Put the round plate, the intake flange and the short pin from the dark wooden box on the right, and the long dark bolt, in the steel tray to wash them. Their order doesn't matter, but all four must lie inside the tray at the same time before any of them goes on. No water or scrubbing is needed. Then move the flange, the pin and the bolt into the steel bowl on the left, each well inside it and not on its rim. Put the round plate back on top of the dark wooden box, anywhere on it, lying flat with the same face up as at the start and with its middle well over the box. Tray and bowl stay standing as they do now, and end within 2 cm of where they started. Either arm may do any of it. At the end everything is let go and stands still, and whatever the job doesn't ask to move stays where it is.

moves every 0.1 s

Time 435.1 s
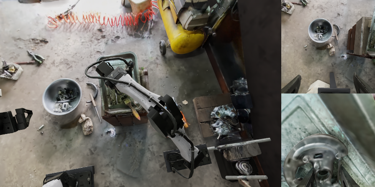C571 R480693333509591541585514449042 L395632275490587547598502518092

R514439502503501504490
R511445504504501505490
R505448508507501507490
R499454508508501507490
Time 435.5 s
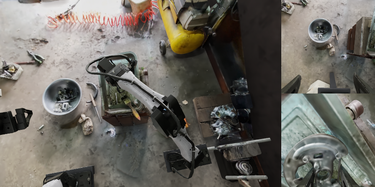C571 R483688332511592538585512448042 L395632275490587547598502518092

R499460505506501506490
R499462504506501505490
R499464504506501506490
R500469504506501505490
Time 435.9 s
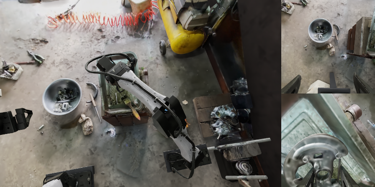C571 R483684333509591540585515449042 L395632275490587547598502518092

R500475503504501504490
R501486503503500502490
R502497501
R502504500
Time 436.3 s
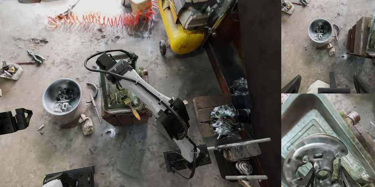C571 R483678334505590543584520449042 L395632275490587547598502518092

R502505500
R502504500
R502504499
R502505499
R502504499
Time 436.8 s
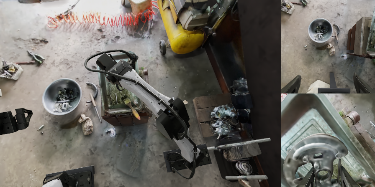C571 R483679334506590543584519449042 L395632275490587547598502518092

hold
hold
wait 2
R505496499
R510492499
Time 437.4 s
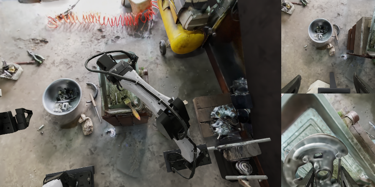C571 R483679333506590543584518449042 L395632275490587547598502518092

R515481498
R517471499
R526475497500501501490
R532482496499502501490
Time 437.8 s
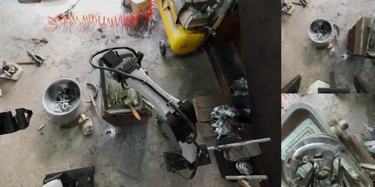C571 R490673333507590544584518449042 L395632275490587547598502518092

R538495495498502501490
R538504495497502501490
R537512493496502501490
R535515492495502501490
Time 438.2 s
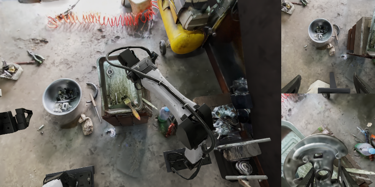C571 R506672332510590543581518444042 L395632275490587547598502518092

R534517492495502502490
R533518492495502502490
R532519492495502502490
R531520492495502502490
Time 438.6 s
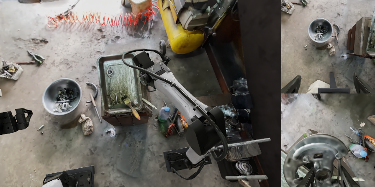C571 R520678330512591540578516439042 L395632275490587547598502518092

R531521493495502503490
R531522493495502503490
R530522493495502502490
R529523492495502502490
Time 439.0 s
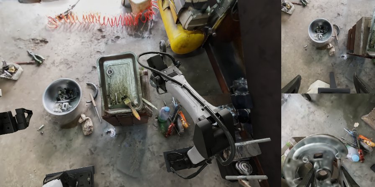C571 R532684329514592536574515434042 L395632275490587547598502518092

R529524492495503503490
R530524493495503503490
R529524493495503503490
R528525493495503503490
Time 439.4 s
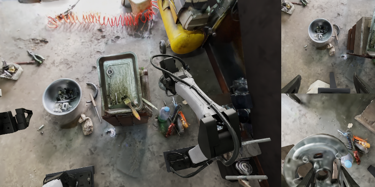C571 R543691328516593533570513430042 L395632275490587547598502518092

R528525493495503503490
R528526493495503503490
R527526493495503503490
R527528493494503503490
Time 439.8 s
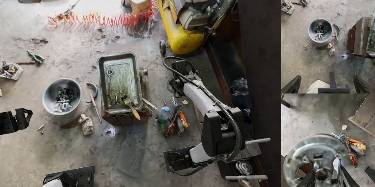C571 R555697326517594530565512425042 L395632275490587547598502518092

R527530493494503503490 L506504507500500500460
R527534492493503503490 L512507513500501500460
R527539490492503503490 L519513521500501500478
R526542489491503504490 L523518525499500500500
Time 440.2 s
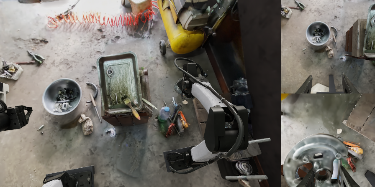C571 R569704325519594528559512420042 L400633280491586550599502514051

R526542488491503504490 L524522527498499500500
R525541489491503504490 L523523527497499500500
R525542489491502504490 L522523527497498500500
R524542489491502505490 L522523527498499501500
